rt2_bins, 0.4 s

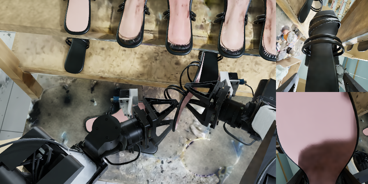R 315 -127 355, 39 90 -20, -34 -6 -94, 59. L 256 -85 373, 50 -85 -14, 33 4 94, 80. Camera 55 -22 1069, 34 3 -94, 9 -100 0

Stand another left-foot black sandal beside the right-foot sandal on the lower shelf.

0 128 128 128 128 128 128 204 127 119 129 128 128 129 38
